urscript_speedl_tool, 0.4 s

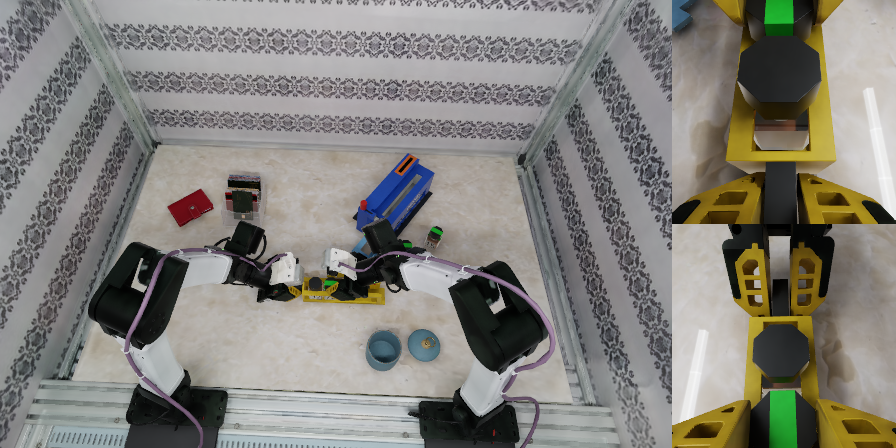R -3 886 395, -76 64 4, 4 -1 100, 30. L -87 925 398, 76 65 -2, -4 1 -100, 12. Camera 954, 1 85 53, 100 -1 0

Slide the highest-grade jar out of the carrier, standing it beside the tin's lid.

speedl(in_tool([-0.060, -0.006, -0.060, 0.01, -0.02, -0.01]), a=5) # right
rq_move(255) # right
speedl(in_tool([0.000, 0.000, 0.000, 0.00, 0.00, 0.00]), a=5) # left
rq_move(255) # left
